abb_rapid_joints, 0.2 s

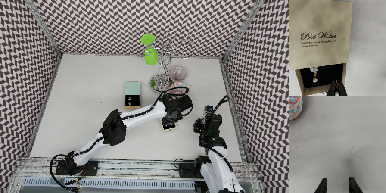R joints -5 44 16 -17 3 3, 242 -334 65, 68 -11 -72, -17 -99 0, 30. L joints -63 143 135 -68 -2 -79, 246 -172 65, 13 -19 -97, 26 -94 22, 6. Camera -108 -13 962, 48 -1 -88, 2 -100 2
T_ROB_R: MoveAbsJ [-4.6,43.9,15.9,-17.2,2.9,3.5], vmax, fine, tool0;
T_ROB_R: g_MoveTo 30.2;
T_ROB_L: MoveAbsJ [-63.5,143.1,134.7,-68.3,-2.1,-78.8], vmax, fine, tool0;
T_ROB_L: g_MoveTo 6.3;

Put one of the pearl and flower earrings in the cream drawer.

T_ROB_R: g_MoveTo 30.3;
T_ROB_L: MoveAbsJ [-63.4,142.5,134.1,-68.3,-2.1,-78.7], vmax, fine, tool0;
T_ROB_L: g_MoveTo 3.4;
